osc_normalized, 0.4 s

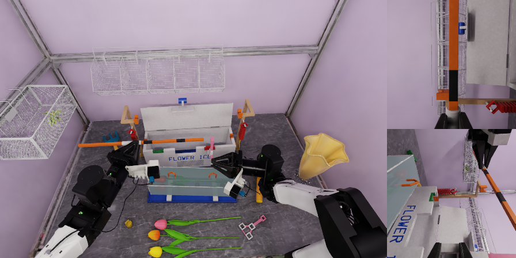R 308 -78 213, 22 98 -2, 5 1 100, 20. L 329 177 309, 94 -35 0, 0 0 -100, 14. Camera -62 11 809, 67 -3 -74, -5 -100 -1

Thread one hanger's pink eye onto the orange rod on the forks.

[0.001, -0.002, -0.002, -0.002, 0.007, 0.004, 1.00, 0.000, 0.000, 0.000, 0.000, 0.000, 0.000, 1.00]
